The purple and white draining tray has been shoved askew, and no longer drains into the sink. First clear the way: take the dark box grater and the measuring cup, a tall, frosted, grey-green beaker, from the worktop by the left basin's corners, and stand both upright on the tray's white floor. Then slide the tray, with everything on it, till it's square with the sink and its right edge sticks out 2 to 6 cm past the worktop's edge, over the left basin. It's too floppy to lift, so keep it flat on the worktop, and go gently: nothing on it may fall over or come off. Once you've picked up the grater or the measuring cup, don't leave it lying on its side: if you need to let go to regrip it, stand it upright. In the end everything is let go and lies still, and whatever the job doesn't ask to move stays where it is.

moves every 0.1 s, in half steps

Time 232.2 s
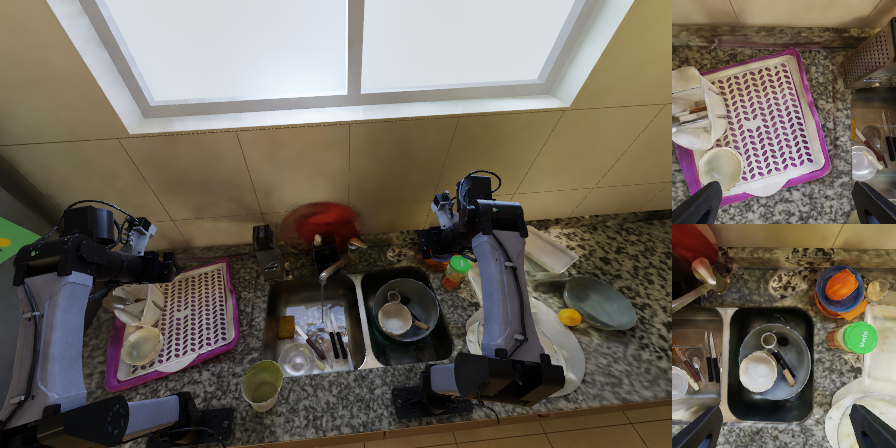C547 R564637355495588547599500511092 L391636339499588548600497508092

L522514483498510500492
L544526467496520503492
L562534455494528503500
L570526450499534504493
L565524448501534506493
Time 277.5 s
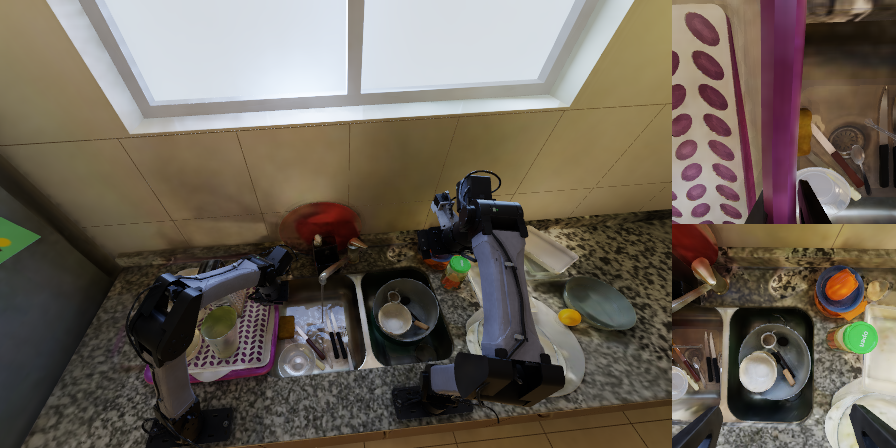C547 R564637355495588547599499511092 L448708355498599514600501506017

hold
hold
L502498498498498498525
L502498498498498498525
L500498498498498498521
L492494503
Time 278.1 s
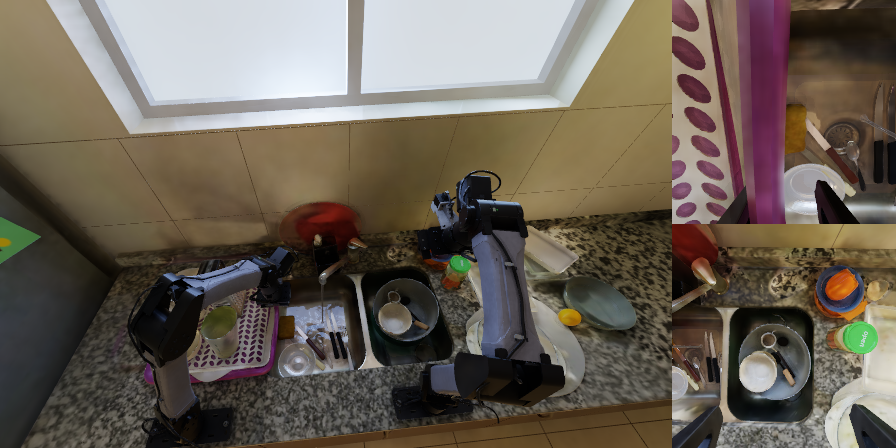C547 R564637355495588547599499511092 L450708354501599512600499506041

L489492506
L487492508
L487472508
L485454510
L485434510
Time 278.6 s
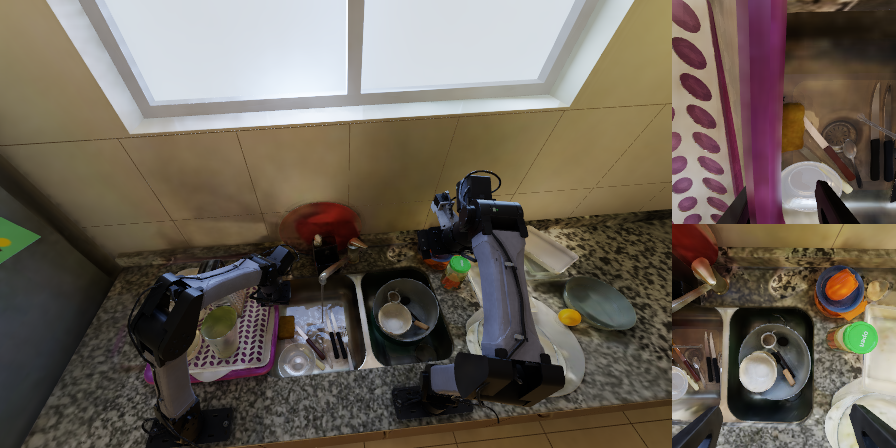C547 R564637355495588547599499511092 L450707354501599512600498507041

L485420508
L484410498
L482398490
L483386482
L487378478507502503500
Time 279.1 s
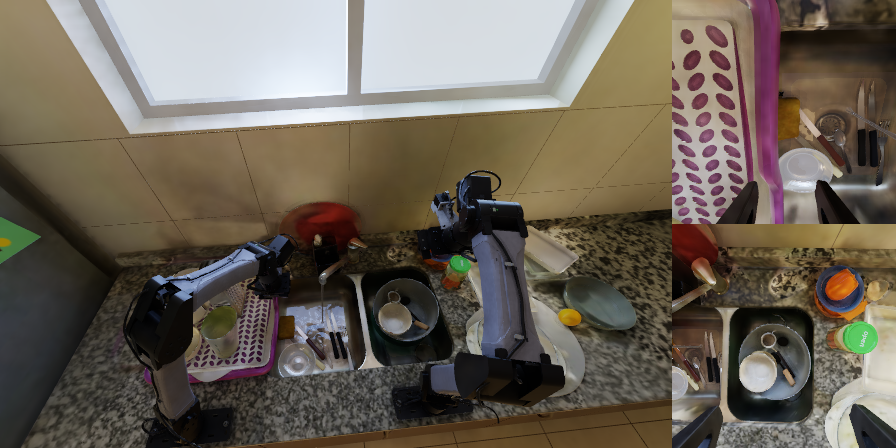C547 R564637355495588547599499511092 L451695355501599511600499507041

L488378473507500503500
L486382470
L480412477
L475438481
L472460486
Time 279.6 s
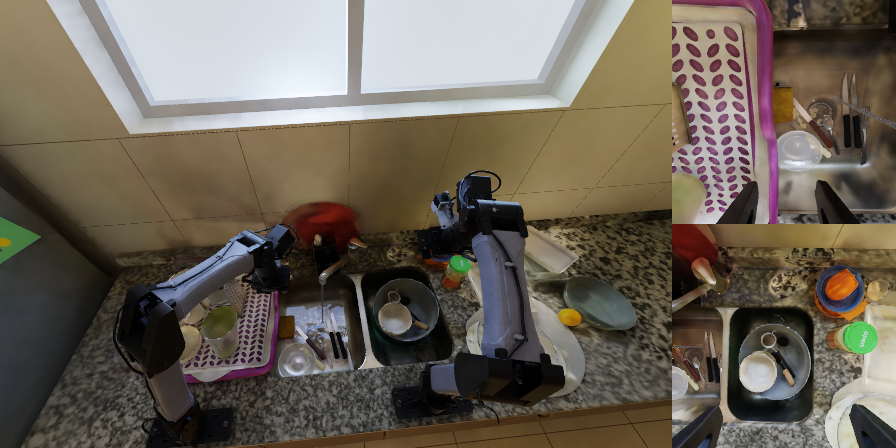C547 R564637355495588547599499511092 L453682351501599511600498507041

L475466492
L477466497506500501500
L480464501506502501500
L480464501508502501500
L480464501508500501500
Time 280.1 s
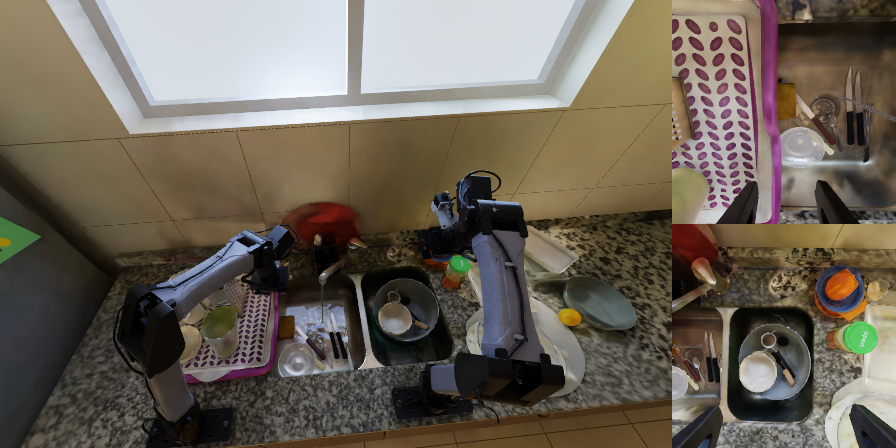C547 R564637355495588547599499511092 L453682350500600510600499507041

L480464503508500501500
L480466503508502501500
L480464503508502501500
L480464503508502501500
L480464503508500501500
L480464503508500501500
L500500500500500500500
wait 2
L493496505
L489496508
L489496506
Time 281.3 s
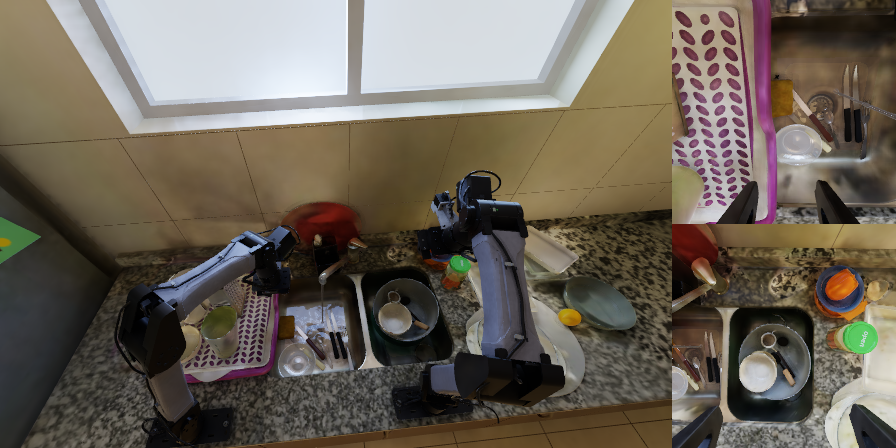C547 R564637355495588547599499511092 L454683349501600508600498507041

L489496508
L489496508
L489496506
L489494508
L489494506
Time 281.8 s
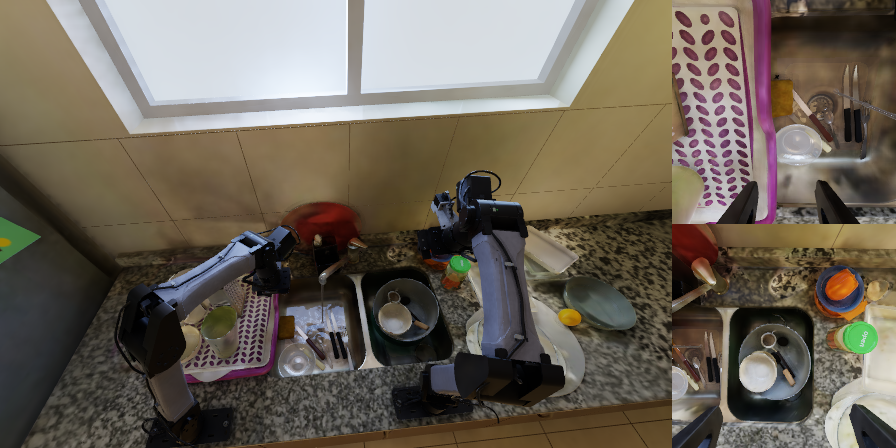C547 R564637355495588547599499511092 L454683349501600508600498507041

L489496508
L489496508
L489496506
L489494506
L489494508
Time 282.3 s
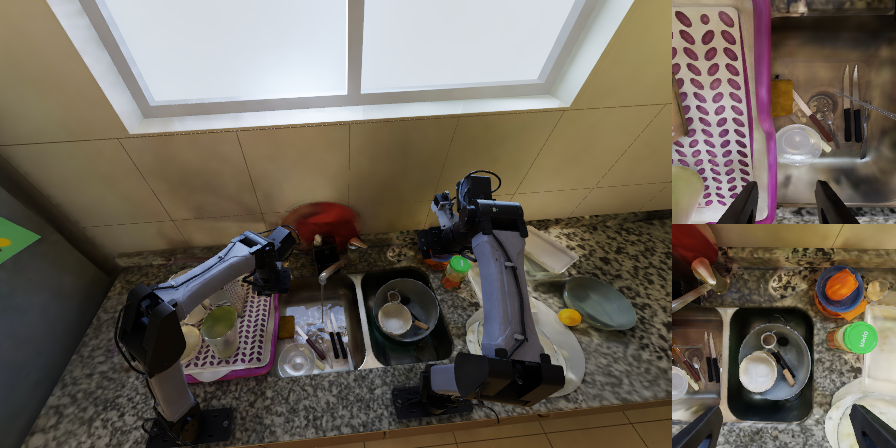C547 R564637355495588547599499511092 L454683349501600508600498507041

done
